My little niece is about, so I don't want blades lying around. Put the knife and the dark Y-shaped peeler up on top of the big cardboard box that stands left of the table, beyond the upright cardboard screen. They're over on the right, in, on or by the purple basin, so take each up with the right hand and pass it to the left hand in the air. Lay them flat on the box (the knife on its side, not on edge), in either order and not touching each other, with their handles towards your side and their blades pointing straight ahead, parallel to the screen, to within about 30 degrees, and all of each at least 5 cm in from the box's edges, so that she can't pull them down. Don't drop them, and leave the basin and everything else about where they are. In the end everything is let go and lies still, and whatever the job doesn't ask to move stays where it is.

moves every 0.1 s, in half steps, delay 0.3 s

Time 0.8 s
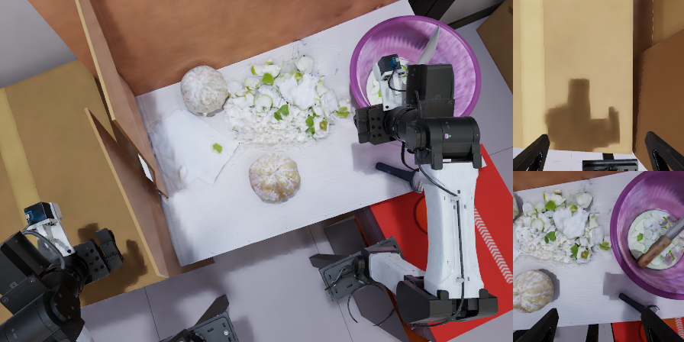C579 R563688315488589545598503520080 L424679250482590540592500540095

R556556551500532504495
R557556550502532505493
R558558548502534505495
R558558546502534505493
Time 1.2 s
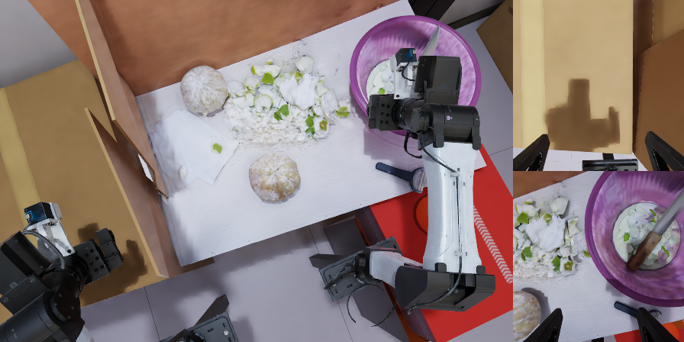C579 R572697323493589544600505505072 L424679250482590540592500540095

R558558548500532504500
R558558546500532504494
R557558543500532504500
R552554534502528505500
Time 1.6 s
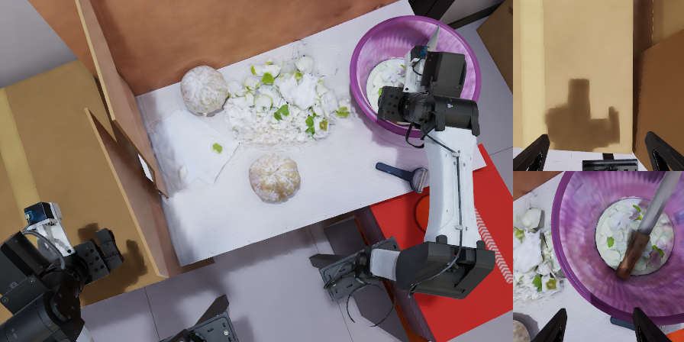C579 R580706329498590544599508489063 L424679250482590540592500540095

R546548529503526503500
R540540524501522503500
R534534522501520503500
R529530518501516503500
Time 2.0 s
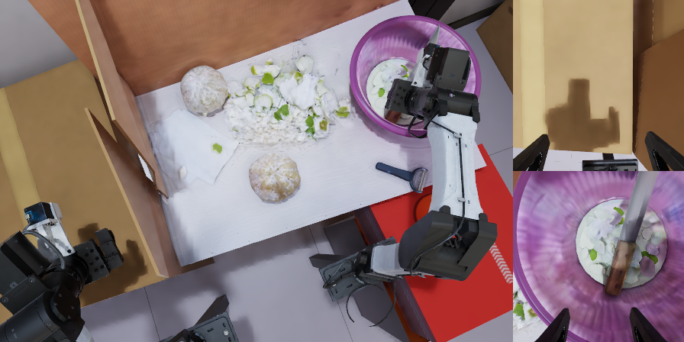C579 R589715335502590544596510475059 L424679250482590540592500540095

R527526512501514503500
R523524508499512502500
R519524506497512501500
R517526506497512501500
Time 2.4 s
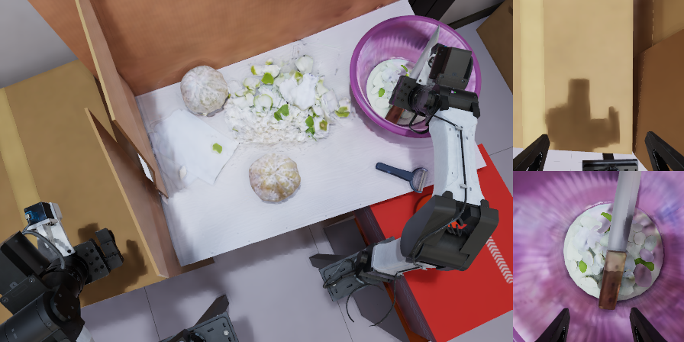C579 R593719339504589545594511468059 L424679250482590540592500540095

R518526504497510501500
R519524502497510501500
R517524501497510501500
R514522498496508500500
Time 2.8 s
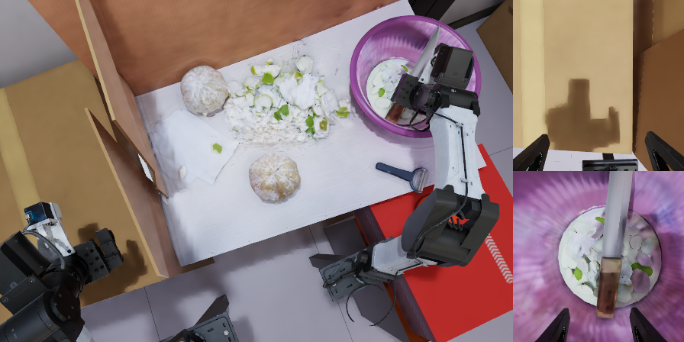C579 R595722340506589545593512465059 L424679250482590540592500540095

R511518496495506502500
R509516495495506502500
R509514495497506501500
R506512496
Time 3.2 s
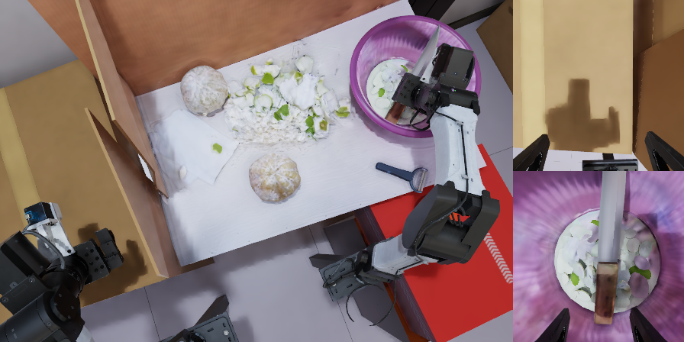C579 R596723341507589545592512462059 L424679250482590540592500540095

R506512496
R505510494
R504508495
R503506497
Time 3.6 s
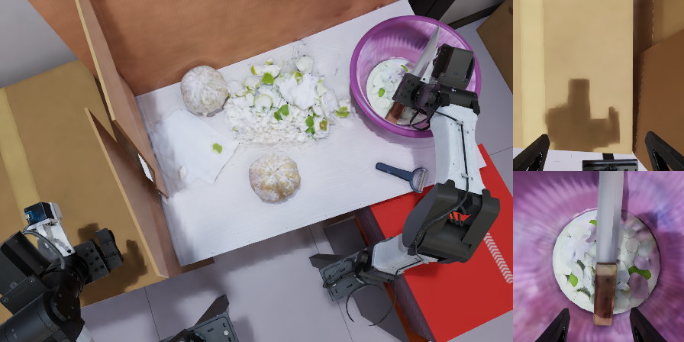C579 R597724341507589545591513461059 L424679250482590540592500540095

R501504498
hold
hold
hold
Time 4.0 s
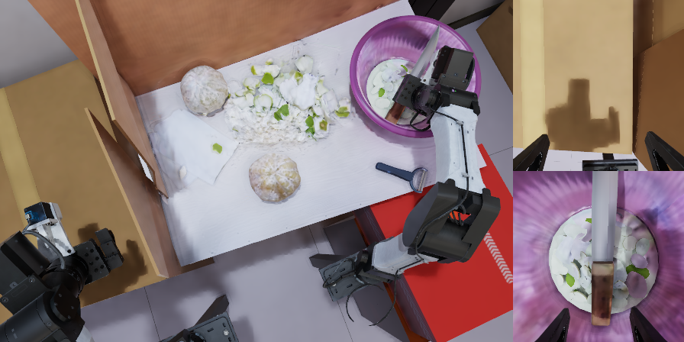C579 R597725341508589544591512460059 L424679250482590540592500540095

hold
R503510508
R508520517
R510532522502500501500
R511538525
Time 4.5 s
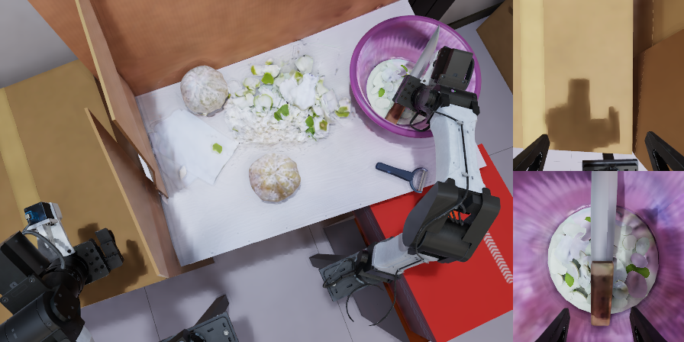C579 R597725340508589544591512460059 L424679250482590540592500540095

R508532526
R505526524
R502520521504500502500
R501518518
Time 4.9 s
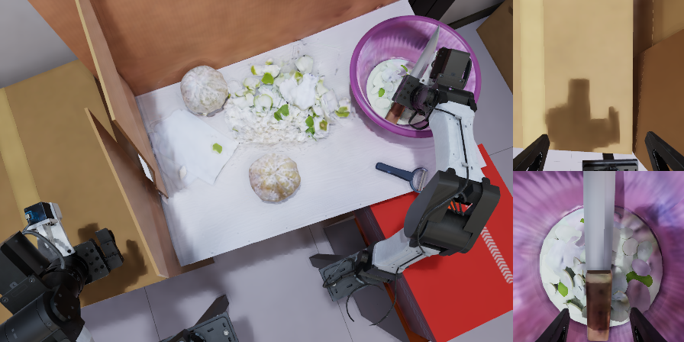C579 R599730343508590543590512459059 L424679250482590540592500540095

R500516515
R499516513
R499516513
R497514512
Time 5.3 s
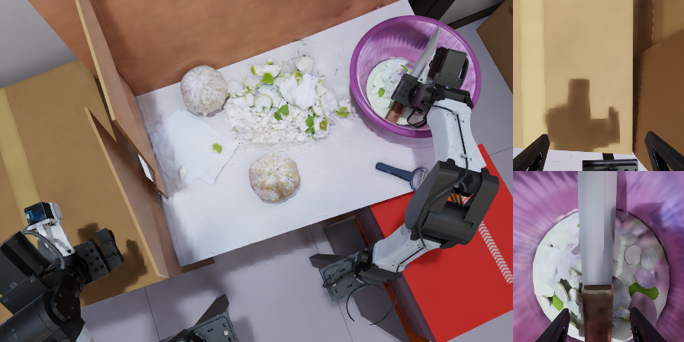C579 R600734345508589544590512459059 L424679250482590540592500540095

R498516510
R496516509
R497512507
R496508505
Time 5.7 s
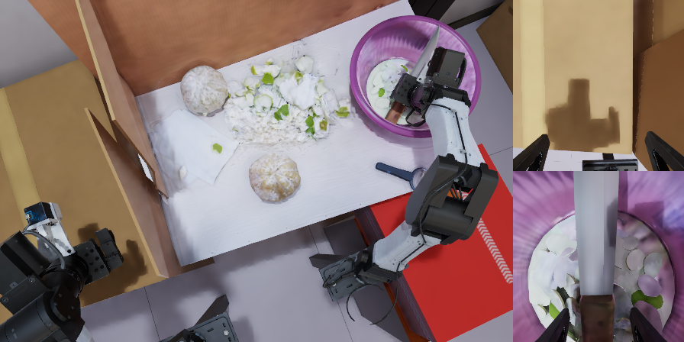C579 R600736347508589544590513458059 L424679250482590540592500540095

R494504504
R495502502
R495502502
R495502502
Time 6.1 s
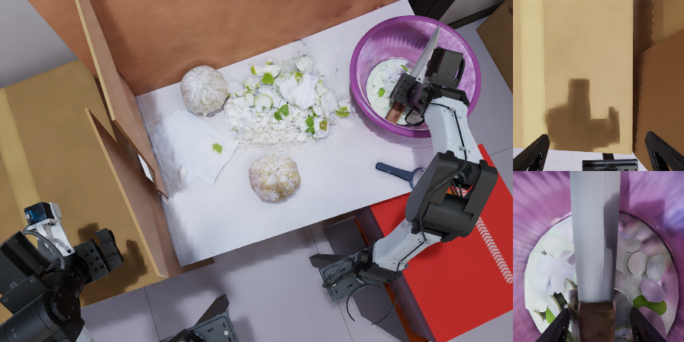C579 R600738348508589545590513458059 L424679250482590540592500540095

R495502502
R495502502
R495502502
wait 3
R500500500500500500460
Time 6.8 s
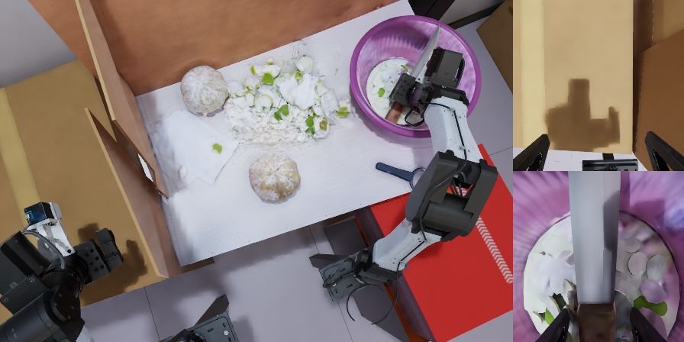C579 R600738348508589544590513458059 L424679250482590540592500540095

R500500500500500500460
R500500500500500500460
R500500500500500500470
R500500500500500500470
R501500498500500500470
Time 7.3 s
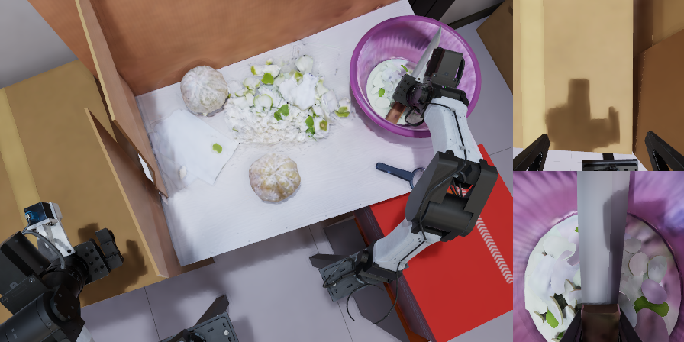C579 R600738348508589545590513458030 L424679250482590540592500540095

R501486498 L504494502503498499488
R500472500 L507486503506498496488
R496440500 L515470507515494491481
R495408502501498503490 L522452510523492488487
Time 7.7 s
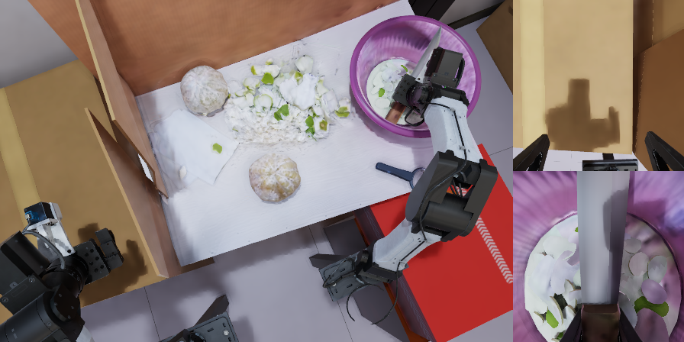C579 R600738348508589545590513458030 L424679250482590540592500540095

R479370502507496510490 L532430512532490482481
R463342503512492518490 L541416512537488477487
R437330489515490526490 L547408508541486472493
R446362484513490521490 L539434502530488478500
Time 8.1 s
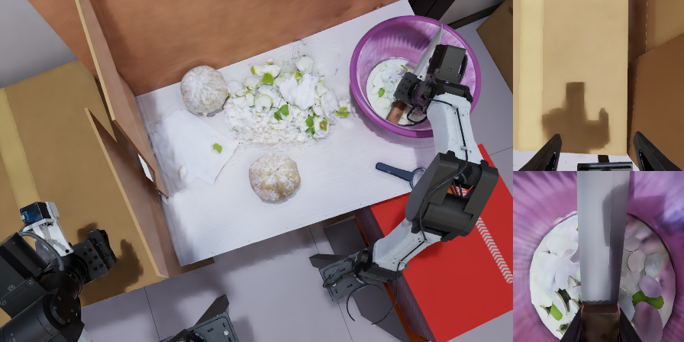C579 R600734348507590542590513458030 L425676252484588545591495542069

R432368472511490525490 L540434498529488476500
R415374460508488530490 L540426498532488473500
R397364452510486535490 L543408502540488470500
R417382461512488527490 L533432499530492476500
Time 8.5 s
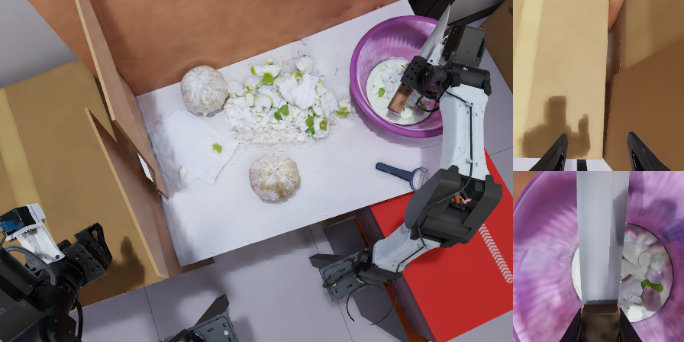C579 R595717349497589546589523461030 L429664254488580559587480545059

R415380455514488528490 L538432499529492474500
R412384452513488530490 L540424498532492473500
R401384442509486533490 L543404497538492469500
R394378439511484534490 L543396497542492466500
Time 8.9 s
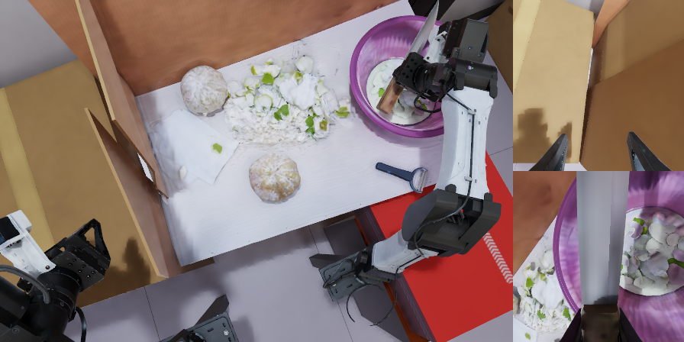C579 R583705344483587546587535466030 L433654255492570571582464545059

R396376438513484534490 L547396497541494463500
R400380435513486534490 L548400500540498461500
R402386434510486535490 L553398500538500460500
R403388432510486535490 L553396500539502458500
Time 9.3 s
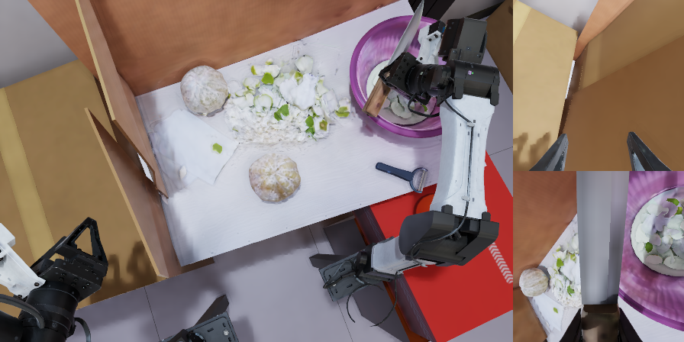C579 R571694338469583545583547471030 L439640255496557582575447540059

R404386431510484535490 L560394498539506458500
R406386427510484535490 L570394496538512460500
R405382424510482537490 L577394495536516459500
R404380420510482537490 L580396492534518458500
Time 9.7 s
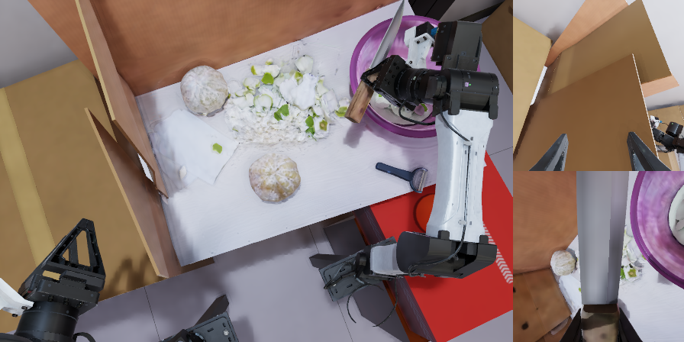C579 R557683331454577544577559476030 L445624254502540592563428530059

R413384421510482537490 L571414493526518461500
R421390423509482535490 L562432493520518465500
R430398427507484534490 L553446495516516470500
R432400428508484532490 L548456495512518473500
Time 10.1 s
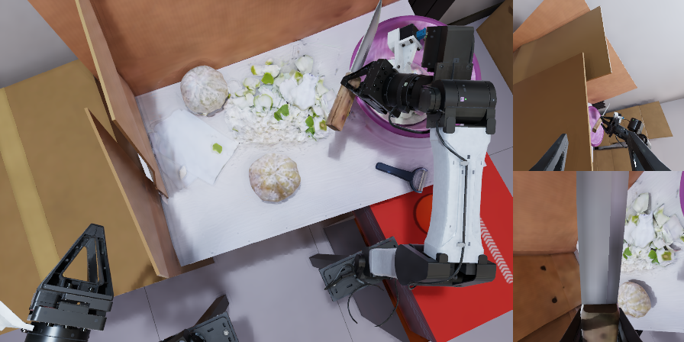C579 R544672323440569541569570482030 L457610253515523596550414513059

R432400426508482532490 L548458491511518474500
R434394422508482532490 L550458487511516476500
R452410435510486526490 L541466488510514483500
R456410432510486526490 L537470486507512484500
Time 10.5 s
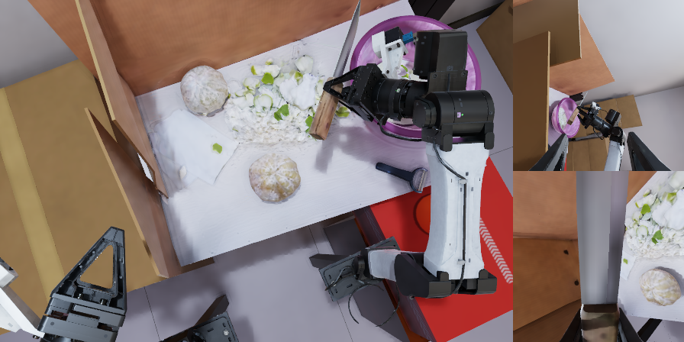C579 R534662316429561536560578485030 L466603253526514595536407504059

R455408429507484527490 L537472486506512483500
R446398425508480530490 L546472486506518481500
R457408435510482526490 L534474489507512485500
R460410432509482528490 L528476491506510487500
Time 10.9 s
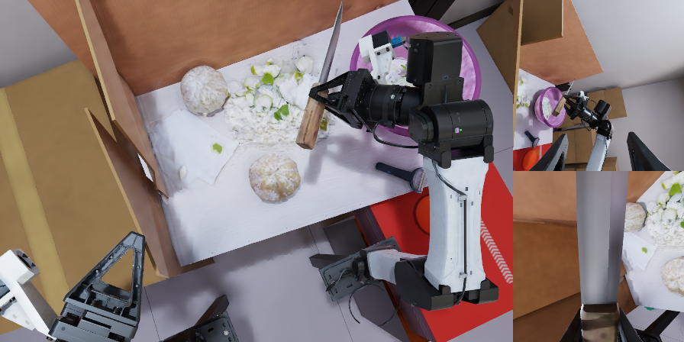C579 R526654310422554532553584487030 L473601252536510593526404500059

R459406429509482528490 L530476492506510487500
R452392421510478531490 L535478491503514484500
R463400431514482528490 L522482495503508488500
R468400431514480528490 L518482495503506488500
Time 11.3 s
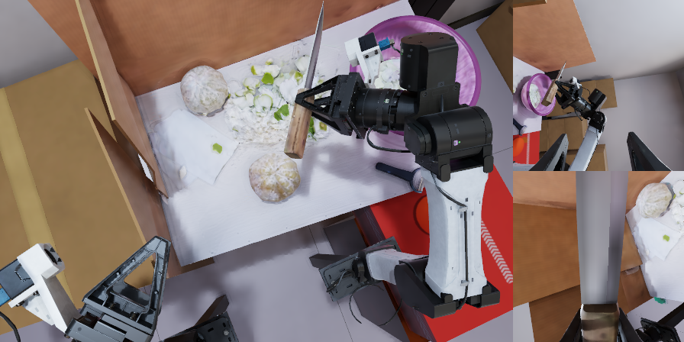C579 R519647304415547525545588488030 L480599251545507589518402499059

R468402429511480529490 L520484496504506491500
R463392422510476531490 L524486495503510488500
R473406433512480527490 L516484494504506491500
R475406434510480526490 L511482494506504492500
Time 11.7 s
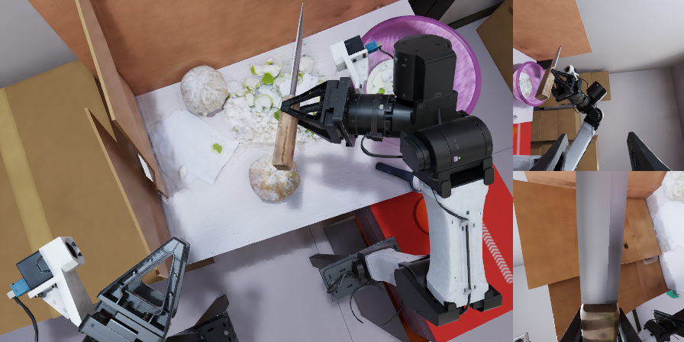C579 R512638298409538519537592491030 L484599251552506585512401500059

R473408433510478526490 L514482493505506494500
R468396424509474528490 L518484495505506494500
R479414440511478525490 L513486495504504495500
R480416443508480526490 L510488498504504495500
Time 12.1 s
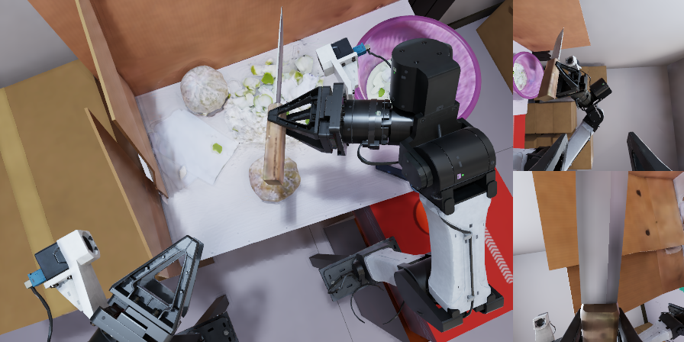C579 R507628290405529511528596493030 L487599251556505583508400501059

R479418440505478524490 L510488498505504494500
R479414438506478525490 L510488498504504495500
R484412438509478524490 L513486495504506495500
R490420443510480522490 L509482495507504494500
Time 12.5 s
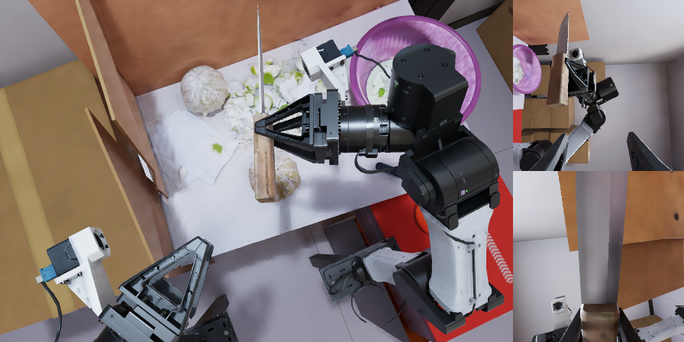C579 R502619283402520502520598494030 L490599251559505581505400502059

R491428446510482522490 L510484498506504496500
R497442457510486517490 L507486499506502496500
R500448461509488515490 L506486496506502496500
R504450462509488515490 L504488500506502496500
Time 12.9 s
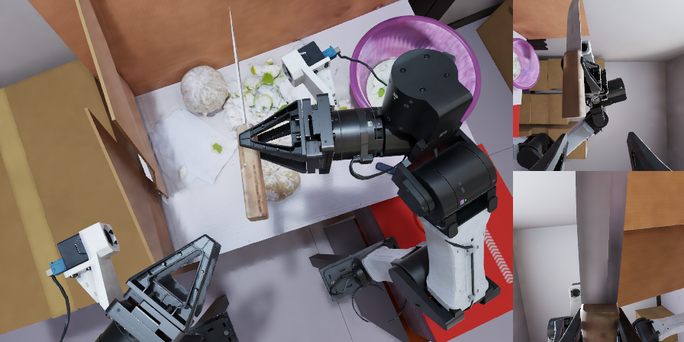C579 R497610277401512493512599495030 L492600251561505579503400503059

R504450462511488514490 L505488498506502496500
R506454463511490514490 L507486494506502496500
R505456465511492514490 L506484492506502496500
R505460465510492513490 L506484492506502496500
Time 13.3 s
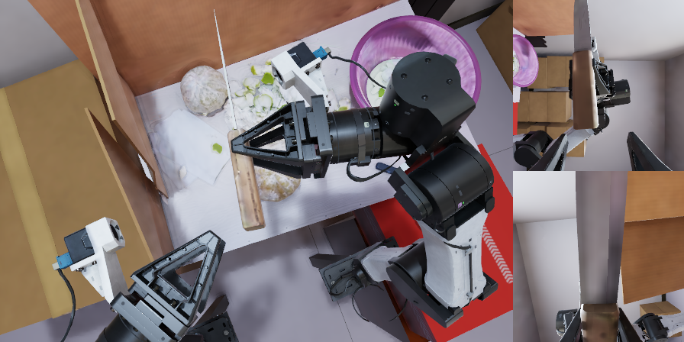C579 R496606274401507489508599493030 L493600252562505578502400504059

R507460466511492514490 L507488494505502498500
R508462468512492512490 L507488494505502498500
R510468472513494510490 L502488496505502498500
R511470474511496509490 L499488497505500498500
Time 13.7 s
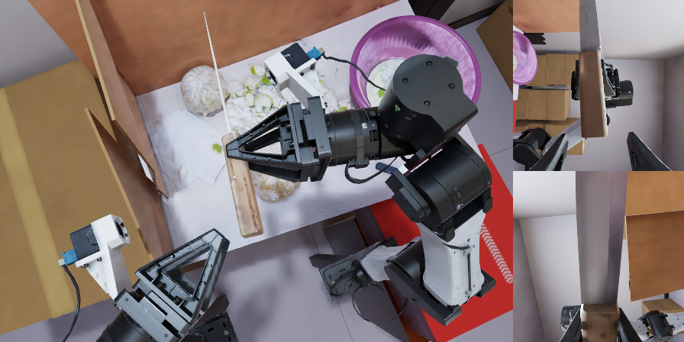C579 R494603272401505485506600493030 L494600252563504577501400505059

R511474474511496509490 L499488497507500499500
R511474476511496509490 L501488498507500499500
R512474477512496508490 L500488496507500499500
R512476477512496508490 L499486493507500499500
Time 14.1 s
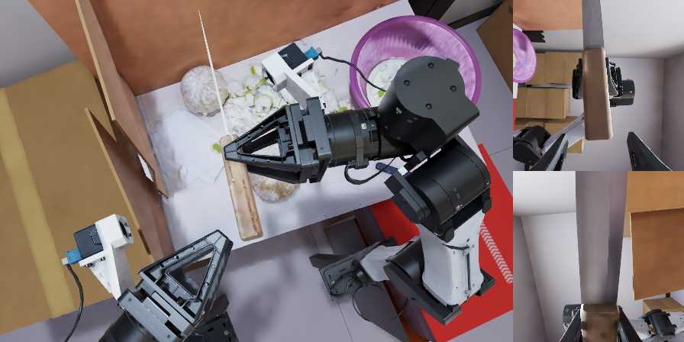C579 R494602271401503484505600493030 L494600252564504577500400505059

R512480479510498507490 L500490491
R507494490 L501494494
R503500497
R503498497 L500502504
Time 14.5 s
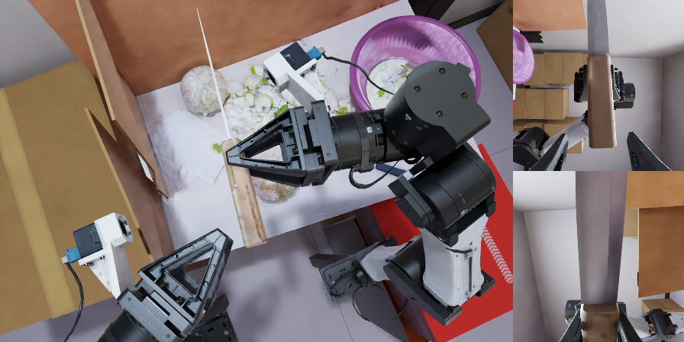C579 R495599269402501483502600497030 L494599252564502577500400503059

L500504504
L500504504
L500504504
L500504504
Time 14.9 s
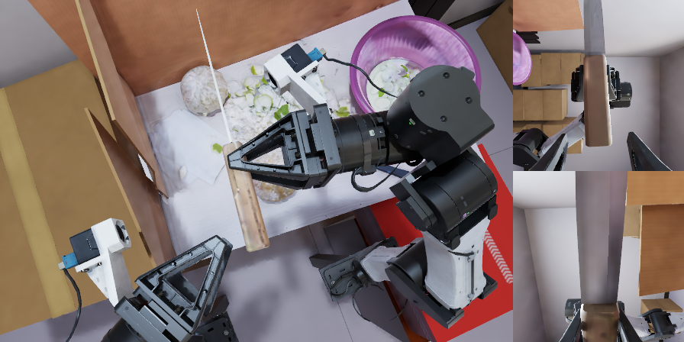C579 R495599269402500482501600498030 L494598251564501577500400501059

L500504504
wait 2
R498502504
R498502504
hold
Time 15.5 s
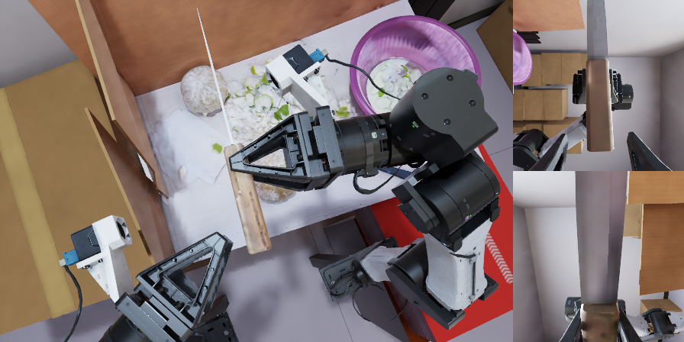C579 R495598268402500482500600499030 L495598251564501577500400502059

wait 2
L509500515
L516498529
L513498530
L510492526
L508490526
L511482516507496499500
L506480511507496499500
L503480512507496499500
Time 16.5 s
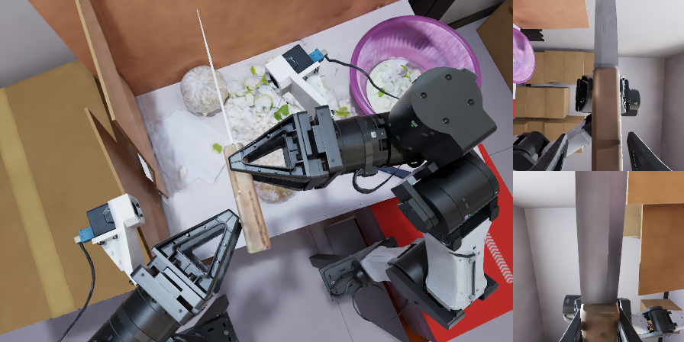C579 R495599268402500482501600499030 L497601257565504576500400506059

L505482513507496499500
L508484512507496499500
L507486510507496499500
L503484508507496499500
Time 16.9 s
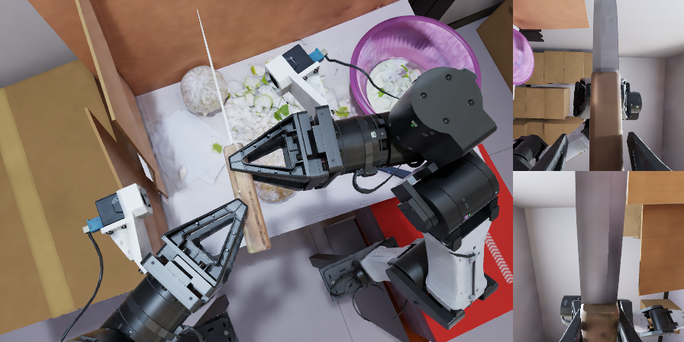C579 R495599268402500482501600499030 L499600259565504576500400505059

L501484507507496499500
L501486507507498499500
L500484504507498499500
L499484502507498499460
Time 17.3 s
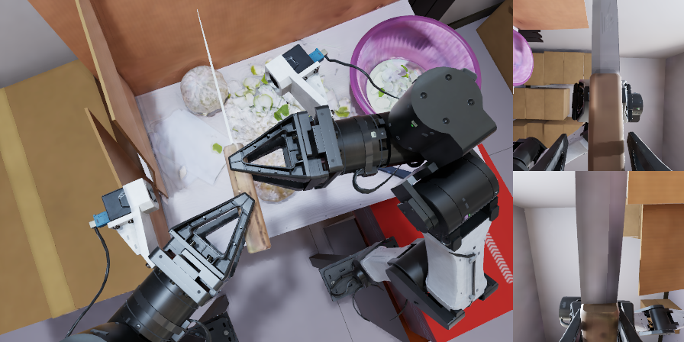C579 R495599268402500482501600499030 L501600261565504576501400505059

L499484502505498498460
L500486500504498500460
L500494500502498501470
L500496500502498501470
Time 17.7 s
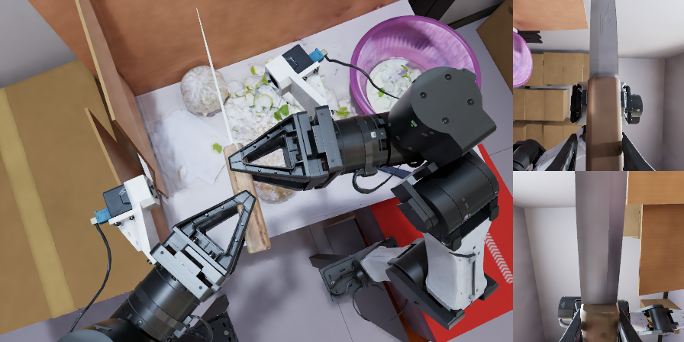C579 R495599268402500482501600499030 L501599261565503576500400504036

L499496502502500501470
hold
hold
hold
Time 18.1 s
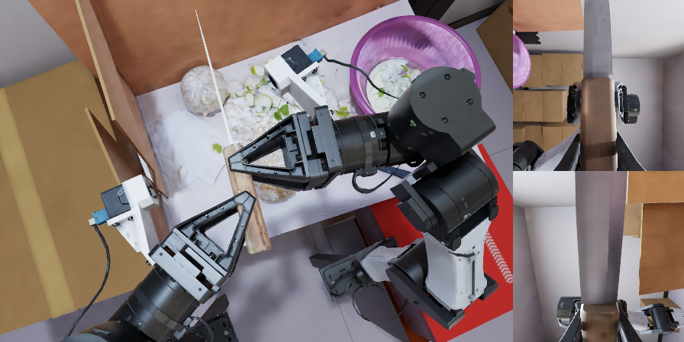C579 R495599268402500482501600499030 L501599261564503577500400503031

hold
R500500500500500500522
R500500500500500500522
R500502500498500499520
L501496494
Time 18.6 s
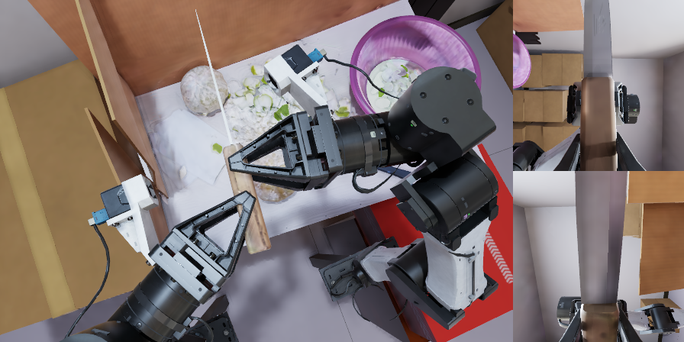C579 R495598268402500482500600499031 L501598261564503577500400503031

L499492488
L499492488
L496492489
R514502502 L485486489506498501490
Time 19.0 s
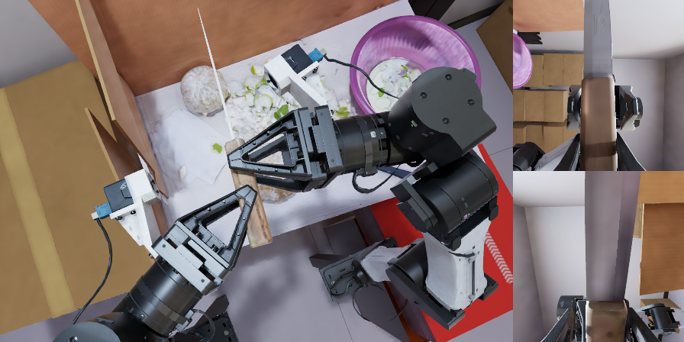C579 R495598268402500482500600499051 L501599263564504577501400504031

R526502505 L476482489508496501490
R539518511492508494500 L451476491513490506490
R544538513487512490500 L433474492515486511490
R544560515479518484500 L422482493512484516490
R539574520476524480500 L425496497509486519490
R535582524473528477500 L428522509499488522490
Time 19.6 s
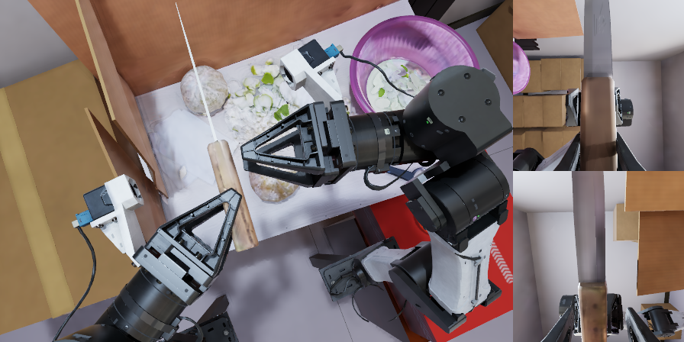C579 R499599271401500487501600498051 L496596262560500580501400499031

R534590531471530476500 L428542518493488521490
R534594537471532476500 L428548518490490522490
R534598537471534476500 L428550514490492522490
R535594533471534476500 L430550510490492522490
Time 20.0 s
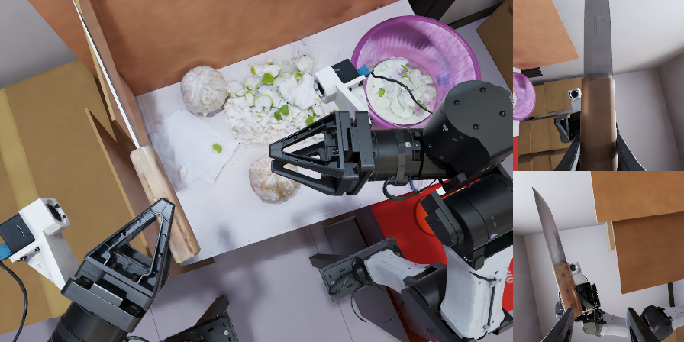C579 R507608273400508500508599487051 L480591260549497587511401490031

R536592532473534477500 L432550509490494522490
R539592531474532475500 L431558513488494521490
R542594530474532475500 L428562514488494521490
R542594530473532477500 L428568514487494520490
